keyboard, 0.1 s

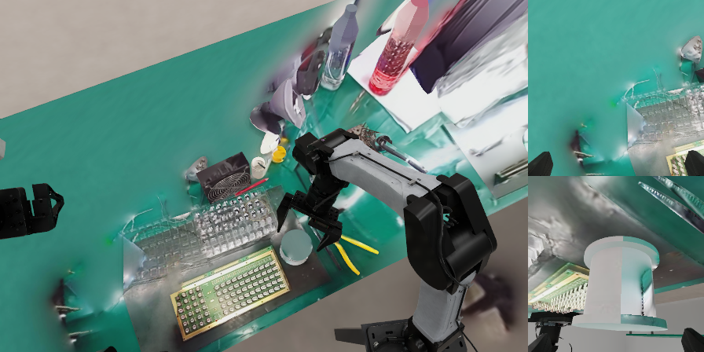R 81 737 188, -32 79 -52, 90 8 -44, 95. L -372 495 175, -6 88 48, 99 0 14, 94. Camera 817, 0 91 42, 100 0 0

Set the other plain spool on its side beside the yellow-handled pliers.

R> a1 f2 s2
